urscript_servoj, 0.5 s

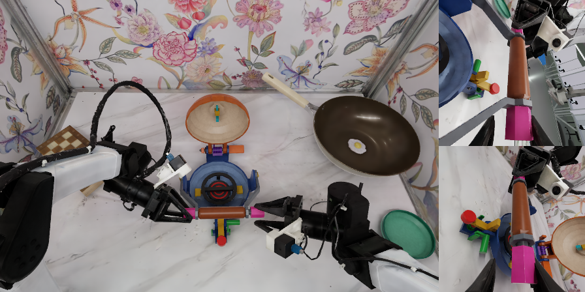R joints 17 67 17 21 -50 -75, 225 -97 117, 30 90 -32, 67 4 74, 40. L joints -16 108 63 -63 72 49, 225 74 117, -35 -89 -30, -58 -5 81, 38. Camera 8 8 696, 58 -1 -81, 0 -100 1
servoj([0.3000, 1.1735, 0.2939, 0.3613, -0.8766, -1.3100]) # right
rq_move(147) # right
servoj([-0.2786, 1.8854, 1.1032, -1.0957, 1.2520, 0.8639]) # left
rq_move(153) # left

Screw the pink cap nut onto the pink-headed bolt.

servoj([0.3089, 1.1493, 0.2677, 0.4443, -0.8428, -1.3171]) # right
rq_move(145) # right
servoj([-0.2656, 1.9002, 1.1258, -1.1811, 1.2932, 0.8908]) # left
rq_move(150) # left
